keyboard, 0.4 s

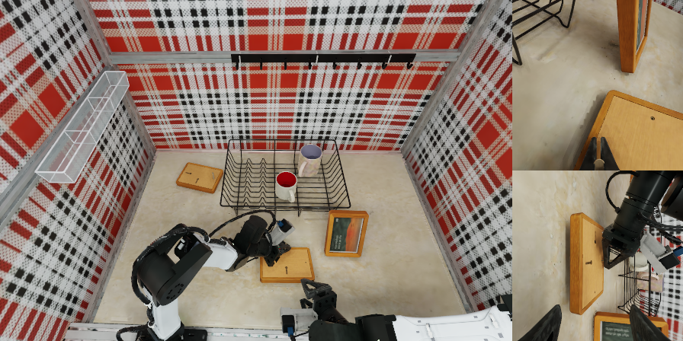R 114 767 206, -42 52 74, 1 -82 58, 63. L 84 845 366, 80 56 22, 39 -21 -90, 5. Camera 887, -2 77 64, 100 2 0

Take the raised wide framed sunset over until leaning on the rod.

R> a2 f3 w3 L> d1 f1 w9 k12 j1 x5
